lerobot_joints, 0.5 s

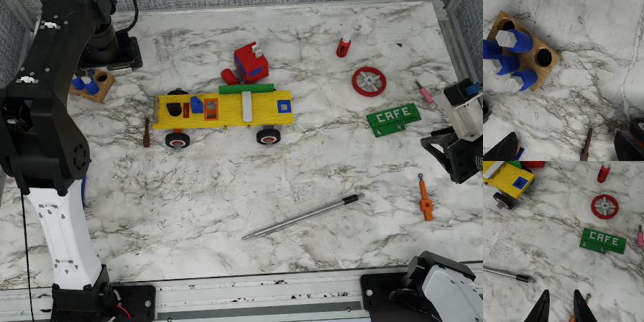R joints -25 55 56 -63 -33 -46, 234 -309 213, 58 33 -75, 49 -87 0, 23. L joints -5 129 123 -74 -12 -18, 479 295 126, 18 18 -97, 24 -96 -13, 86. Camera -24 27 790, 38 -1 -93, -5 -100 -1
{"right_j1.pos": -24.9, "right_j2.pos": 54.8, "right_j3.pos": 56.0, "right_j4.pos": -62.9, "right_j5.pos": -33.3, "right_j6.pos": -45.6, "right_grip.pos": 25, "left_j1.pos": -5.0, "left_j2.pos": 128.7, "left_j3.pos": 122.9, "left_j4.pos": -74.0, "left_j5.pos": -11.7, "left_j6.pos": -17.7, "left_grip.pos": 95}

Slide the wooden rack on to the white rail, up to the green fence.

{"right_j1.pos": -24.9, "right_j2.pos": 54.8, "right_j3.pos": 56.0, "right_j4.pos": -62.9, "right_j5.pos": -33.3, "right_j6.pos": -45.6, "right_grip.pos": 26, "left_j1.pos": -3.1, "left_j2.pos": 132.6, "left_j3.pos": 125.8, "left_j4.pos": -70.7, "left_j5.pos": -21.2, "left_j6.pos": -43.0, "left_grip.pos": 95}
